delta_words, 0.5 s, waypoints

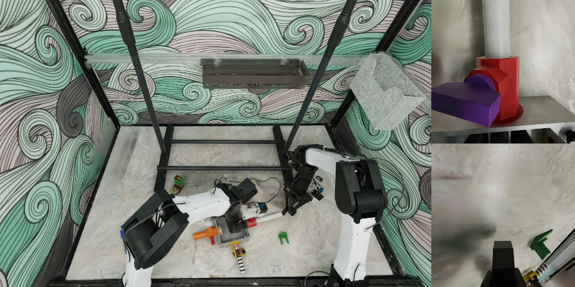R 295 803 325, -25 82 -52, 22 -47 -85, 14. L 93 813 268, 27 96 -4, 23 -10 -97, 29. Camera 844, 1 78 63, 100 -1 0

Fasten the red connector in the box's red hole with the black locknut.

R left 1 near 1 tipaway 0 close 14 L right 2 tipaway 13 ccw 1 tipleft 2 close 29
